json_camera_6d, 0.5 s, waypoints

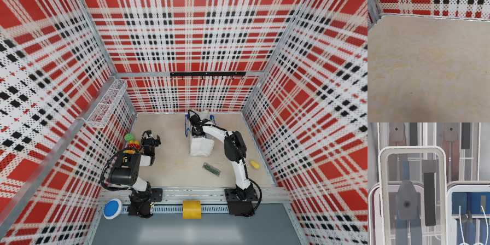R 117 91 984, 3 29 96, 100 3 -4, 55. L -259 117 932, -19 -50 84, 98 -13 15, 91. Camera 895, -1 -64 -77
{"right": {"position": [0.117, 0.091, 0.984], "rotation": [0.037, -0.958, 0.284, 0.999, 0.026, -0.042], "gripper": 0.055}, "left": {"position": [-0.259, 0.117, 0.932], "rotation": [-0.040, -0.854, -0.519, 0.980, -0.135, 0.146], "gripper": 0.091}}

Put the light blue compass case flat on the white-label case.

{"right": {"position": [0.116, 0.091, 0.984], "rotation": [0.002, -0.959, 0.283, 1.000, -0.002, -0.014], "gripper": 0.032}, "left": {"position": [-0.259, 0.117, 0.932], "rotation": [-0.040, -0.853, -0.520, 0.980, -0.135, 0.146], "gripper": 0.091}}
